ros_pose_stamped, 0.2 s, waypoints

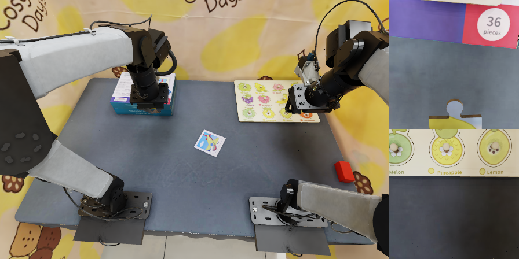R 252 -267 158, 33 2 -94, 6 -100 0, 46. L 269 152 116, 12 3 -99, 9 -100 -2, 28. Camera -88 3 558, 54 4 -84, 5 -100 -1
right_pose: {position: {x: 0.2516, y: -0.2670, z: 0.1580}, orientation: {x: -0.985, y: -0.029, z: -0.169, w: 0.004}}
right_gripper: {position: 0.0463}
left_pose: {position: {x: 0.2694, y: 0.1520, z: 0.1156}, orientation: {x: -0.997, y: -0.043, z: -0.062, w: 0.015}}
left_gripper: {position: 0.0277}

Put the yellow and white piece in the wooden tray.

right_pose: {position: {x: 0.2517, y: -0.2668, z: 0.1579}, orientation: {x: -0.985, y: -0.029, z: -0.169, w: 0.004}}
right_gripper: {position: 0.0464}
left_pose: {position: {x: 0.3138, y: 0.1445, z: 0.1355}, orientation: {x: -0.997, y: -0.008, z: -0.071, w: 0.004}}
left_gripper: {position: 0.0170}
